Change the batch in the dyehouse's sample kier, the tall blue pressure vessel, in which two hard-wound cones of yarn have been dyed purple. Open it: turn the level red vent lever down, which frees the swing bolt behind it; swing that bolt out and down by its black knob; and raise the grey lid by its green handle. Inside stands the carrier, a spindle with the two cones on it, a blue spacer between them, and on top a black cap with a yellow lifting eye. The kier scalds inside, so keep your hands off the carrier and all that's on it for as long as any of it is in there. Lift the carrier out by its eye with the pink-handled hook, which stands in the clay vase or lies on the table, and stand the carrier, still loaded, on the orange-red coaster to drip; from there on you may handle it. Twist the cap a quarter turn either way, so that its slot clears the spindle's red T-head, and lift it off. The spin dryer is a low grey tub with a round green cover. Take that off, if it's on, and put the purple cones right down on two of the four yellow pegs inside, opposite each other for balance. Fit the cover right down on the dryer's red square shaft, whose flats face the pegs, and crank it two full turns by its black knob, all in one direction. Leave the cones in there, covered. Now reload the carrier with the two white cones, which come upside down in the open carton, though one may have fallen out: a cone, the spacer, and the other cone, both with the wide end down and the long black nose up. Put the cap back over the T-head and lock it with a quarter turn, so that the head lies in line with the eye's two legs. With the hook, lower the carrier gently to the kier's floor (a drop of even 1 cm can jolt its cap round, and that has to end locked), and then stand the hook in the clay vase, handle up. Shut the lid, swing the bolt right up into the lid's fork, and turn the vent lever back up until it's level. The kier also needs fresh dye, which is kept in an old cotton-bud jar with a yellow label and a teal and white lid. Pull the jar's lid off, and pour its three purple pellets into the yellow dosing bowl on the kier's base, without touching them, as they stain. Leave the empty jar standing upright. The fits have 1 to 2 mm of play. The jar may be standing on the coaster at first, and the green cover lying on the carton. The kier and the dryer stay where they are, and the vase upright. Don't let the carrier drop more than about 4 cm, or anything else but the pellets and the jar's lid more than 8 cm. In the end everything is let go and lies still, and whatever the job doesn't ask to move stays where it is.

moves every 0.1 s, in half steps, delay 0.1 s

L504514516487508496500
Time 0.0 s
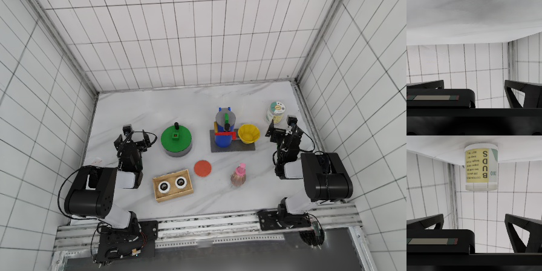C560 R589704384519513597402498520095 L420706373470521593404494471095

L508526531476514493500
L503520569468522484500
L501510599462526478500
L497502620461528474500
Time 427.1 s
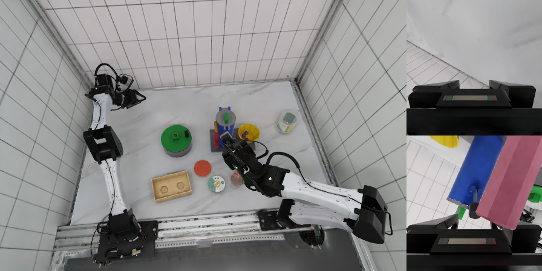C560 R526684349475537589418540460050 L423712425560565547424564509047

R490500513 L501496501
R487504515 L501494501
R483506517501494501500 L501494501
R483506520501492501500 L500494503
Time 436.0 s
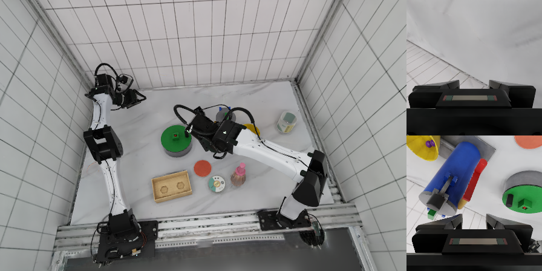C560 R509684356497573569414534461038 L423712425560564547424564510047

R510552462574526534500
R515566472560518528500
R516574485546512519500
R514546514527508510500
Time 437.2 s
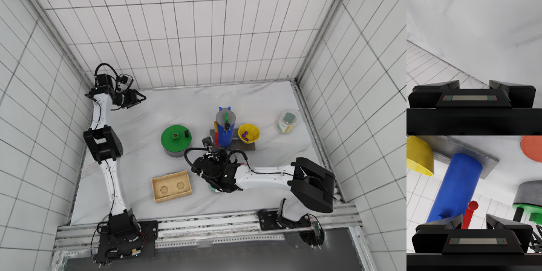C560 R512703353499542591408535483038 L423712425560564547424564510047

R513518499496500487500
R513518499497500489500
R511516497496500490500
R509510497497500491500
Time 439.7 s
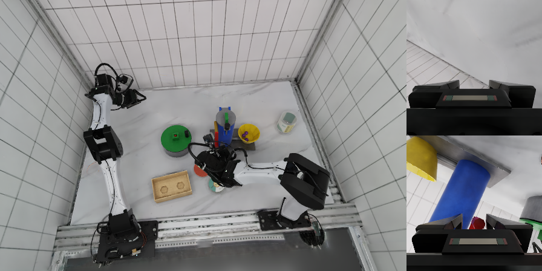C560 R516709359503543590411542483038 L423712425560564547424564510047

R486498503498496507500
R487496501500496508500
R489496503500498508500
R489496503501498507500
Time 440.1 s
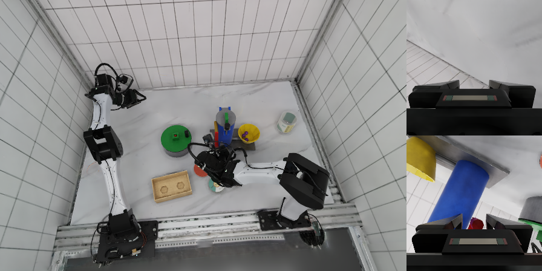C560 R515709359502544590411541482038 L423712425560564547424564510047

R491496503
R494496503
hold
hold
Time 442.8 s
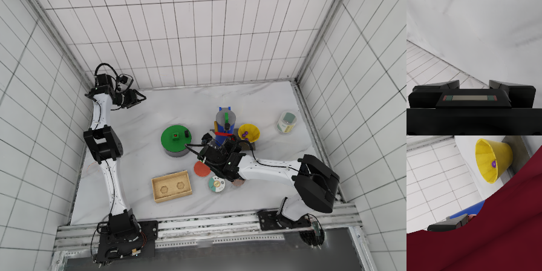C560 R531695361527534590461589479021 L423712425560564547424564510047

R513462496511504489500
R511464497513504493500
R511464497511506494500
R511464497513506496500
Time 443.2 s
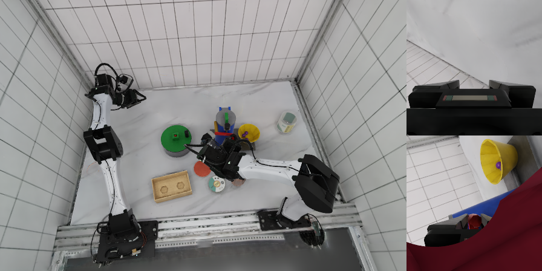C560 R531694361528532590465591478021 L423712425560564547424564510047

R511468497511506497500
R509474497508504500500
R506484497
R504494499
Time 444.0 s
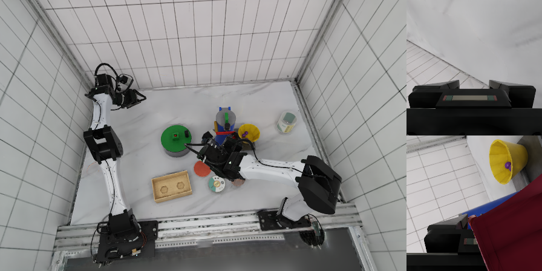C560 R533689361531527591466593484025 L423712425560564547424564510047

R497504500499500501510
R494512500
R493514501496496501500
R493514501496496501500
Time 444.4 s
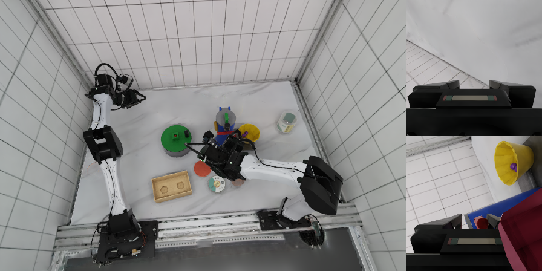C560 R534687361532525591466593486039 L423712425560564547424564510047

R499520487492498494500
R507528473486500488500
R502524451476502495500
R497516436472506505500
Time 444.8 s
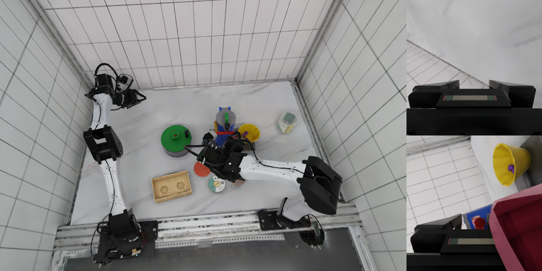C560 R533688358532527591468593484039 L423712425560564547424564510047

R498502452461512532500
R510500470454520550500
R516496482448524559500
R513492485448524562500
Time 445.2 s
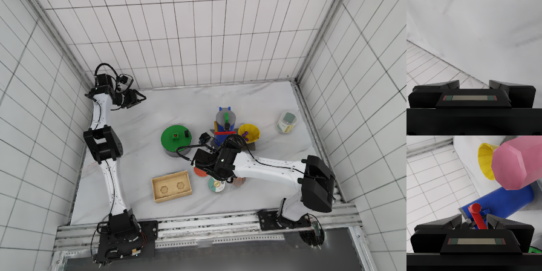C560 R529686353529544585452583473039 L423712425560564547424564510047

R503486483451520564500
R496486484452514566500
R487480493461506572500
R479470498469500577500
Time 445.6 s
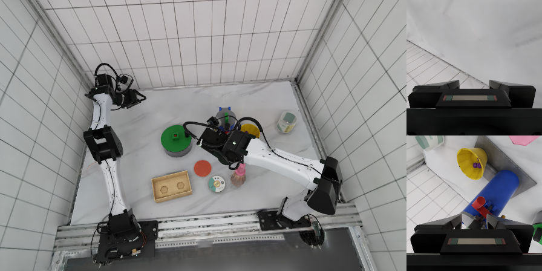C560 R529681353518567572425557466039 L423712425560564547424564510047

R479470501478494580500
R476470504485490582500
R483470505493484579500
R489474506499478574500
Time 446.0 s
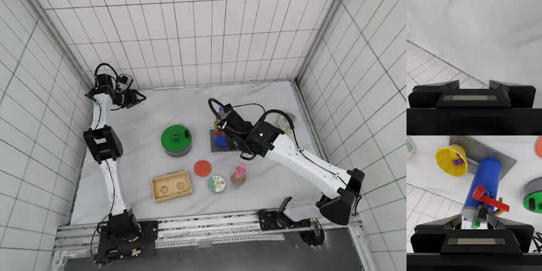C560 R531676354494575566409522466039 L423712425560564547424564510047

R518480527502478554500
R545484546507478535500
R560502553505484517500
R559524546504486504500
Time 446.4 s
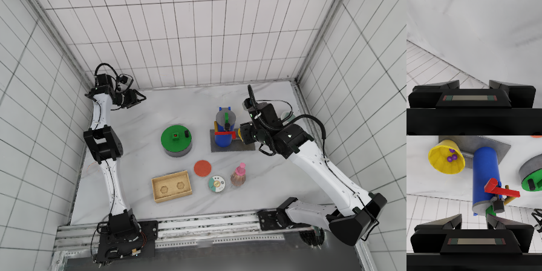C560 R541674359478572566405500467039 L423712425560564547424564510047

R534520532504484501500
R517508523507486502500
R496494515510486504500
R486492511508486506500
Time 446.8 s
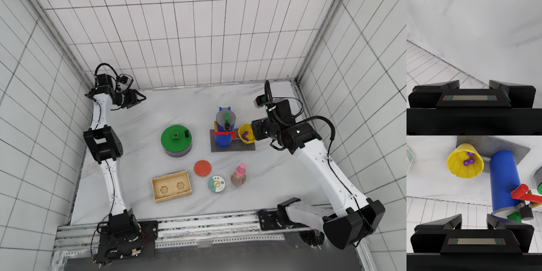C560 R551678363479573565405502468039 L423712425560564547424564510047

R483494508507488507500
R486494508507490507500
R489494508507492507500
R489494508507492507500
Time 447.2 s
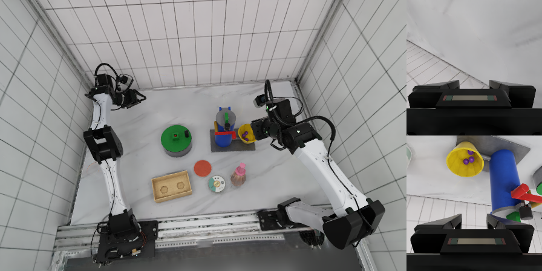C560 R550678363478573565406502466039 L423712425560564547424564510047

R490494507506492506500
R491494506504494504500
R494496503
hold
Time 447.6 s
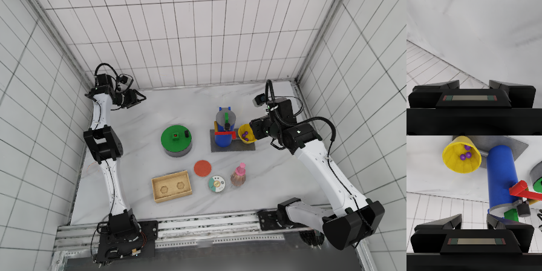C560 R549677364474571566407500463039 L423712425560564547424564510047

hold
hold
hold
hold
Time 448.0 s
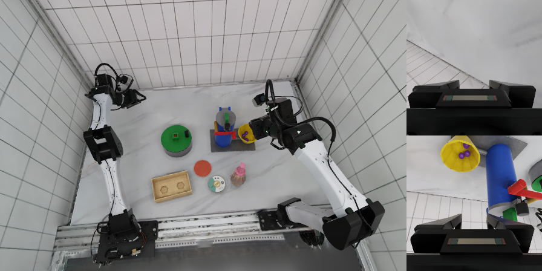C560 R549677365473570566407500462039 L423712425560564547424564510047

hold
hold
hold
hold
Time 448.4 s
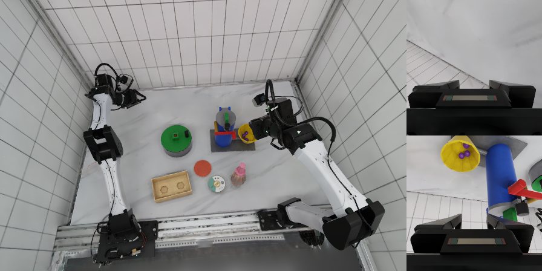C560 R549677365473570566407500462039 L423712425560564547424564510047

hold
hold
hold
hold
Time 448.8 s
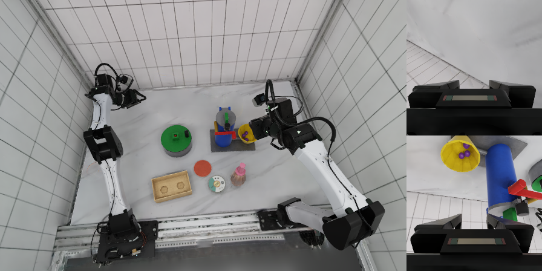C560 R549677365473570566407500462039 L423712425560564547424564510047

hold
hold
hold
hold
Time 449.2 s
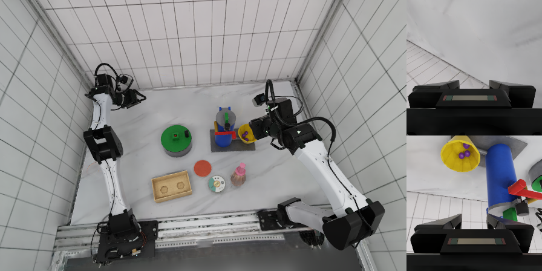C560 R549677365473570566407500462039 L423712425560564547424564510047

done
